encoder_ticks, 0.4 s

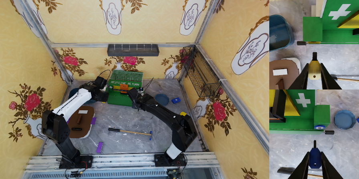R joints 39 93 77 -51 22 41, 336 -115 168, 53 -6 -84, -12 -99 -1, 29. L joints -24 101 90 -56 -6 -13, 388 151 170, 39 -6 -92, -16 -99 0, 29. Camera -130 -64 895, 64 -2 -77, -2 -100 1
2487,3104,2929,1471,2295,2514,29,1772,3202,3073,1411,1982,1895,29

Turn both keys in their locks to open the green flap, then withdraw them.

2490,3103,2952,1461,2328,2523,0,1771,3191,3085,1406,1980,1882,0
